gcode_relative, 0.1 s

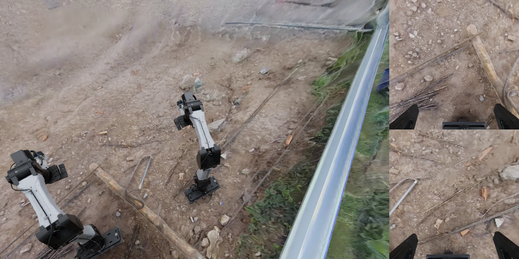R 276 -341 369, 44 1 -90, 0 -100 -1, 95. L 269 344 371, 44 0 -90, 1 -100 1, 95. Camera -418 -11 1188, 58 -32 -75, -49 -87 0

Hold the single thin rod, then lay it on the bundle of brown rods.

T1 G91 G1 X1.8 Y-0.9 Z-2.7 A0.0 B0.4 C-0.5 S55.0
T2 G91 G1 X-0.6 Y-4.9 Z-1.9 A0.0 B-0.1 C-0.4 S54.9
